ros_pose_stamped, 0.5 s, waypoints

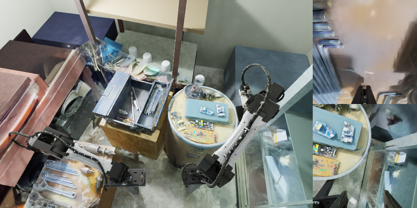R 191 -352 437, 42 -21 -89, 3 -97 24, 47. L 157 592 24, -2 -19 -98, 97 -23 2, 7. Camera -184 31 1135, 53 0 -85, -3 -100 -1
right_pose: {position: {x: 0.1911, y: -0.3515, z: 0.4368}, orientation: {x: 0.970, y: 0.040, z: 0.210, w: 0.116}}
right_gripper: {position: 0.0474}
left_pose: {position: {x: 0.1574, y: 0.5924, z: 0.0239}, orientation: {x: 0.780, y: 0.619, z: -0.067, w: 0.067}}
left_gripper: {position: 0.0066}

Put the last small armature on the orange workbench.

right_pose: {position: {x: 0.1913, y: -0.3515, z: 0.4369}, orientation: {x: 0.970, y: 0.040, z: 0.210, w: 0.115}}
right_gripper: {position: 0.0477}
left_pose: {position: {x: 0.1546, y: 0.5917, z: 0.0233}, orientation: {x: 0.781, y: 0.617, z: -0.074, w: 0.063}}
left_gripper: {position: 0.0000}
